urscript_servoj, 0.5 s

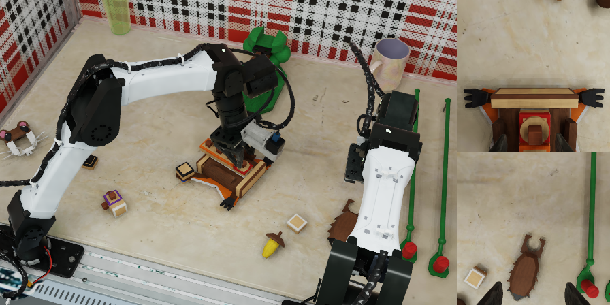R joints -5 60 55 -56 -3 -6, 255 -317 169, 49 1 -87, 4 -100 1, 53. L joints -46 130 118 -71 14 64, 293 -61 87, -9 -24 -97, -93 36 0, 43. Camera -397 -216 952, 62 17 -77, 27 -96 0
servoj([-0.0824, 1.0511, 0.9546, -0.9698, -0.0537, -0.1085]) # right
rq_move(111) # right
servoj([-0.8083, 2.2635, 2.0534, -1.2424, 0.2414, 1.1172]) # left
rq_move(138) # left

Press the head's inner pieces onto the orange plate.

servoj([0.1867, 1.1306, 0.8388, -1.0478, -0.1895, -0.7201]) # right
servoj([-0.8107, 1.9681, 1.7871, -1.3362, 0.1259, 0.3596]) # left
rq_move(136) # left
